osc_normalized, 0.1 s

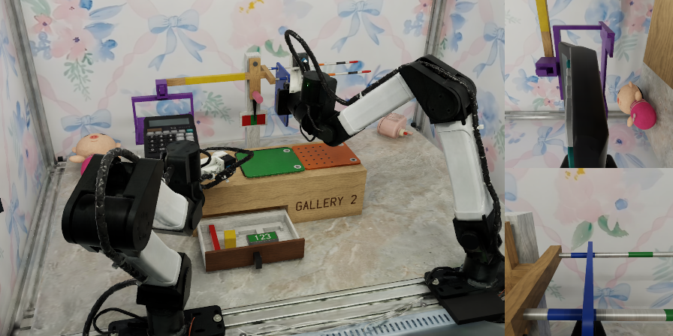R 498 -48 264, 100 3 7, 3 -100 -2, 5. L 308 255 203, 100 6 0, 0 1 -100, 16. Camera -658 297 701, 85 -19 -49, -21 -98 0

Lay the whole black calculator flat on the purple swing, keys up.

[-0.002, 0.002, 0.000, 0.000, 0.000, 0.000, 0.90, 0.000, 0.000, 0.000, 0.000, 0.000, 0.000, 1.00]
